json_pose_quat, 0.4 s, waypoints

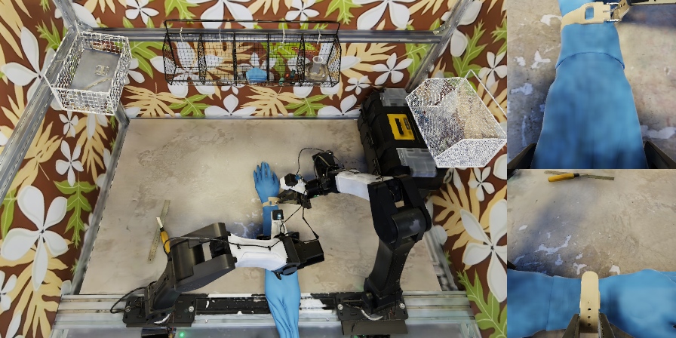R 324 -59 73, -7 87 -48, 100 8 1, 13. L 210 -36 31, 68 7 -73, 9 -100 -2, 83. Camera -118 50 943, 54 -2 -84, -1 -100 1
{"right": {"position": [0.324, -0.059, 0.073], "rotation": [0.372, -0.583, -0.634, -0.346], "gripper": 0.013}, "left": {"position": [0.210, -0.036, 0.031], "rotation": [0.024, -0.930, -0.040, -0.364], "gripper": 0.083}}

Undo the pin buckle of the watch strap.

{"right": {"position": [0.325, -0.061, 0.068], "rotation": [0.471, -0.519, -0.572, -0.425], "gripper": 0.009}, "left": {"position": [0.211, -0.033, 0.030], "rotation": [0.028, -0.931, -0.042, -0.361], "gripper": 0.043}}
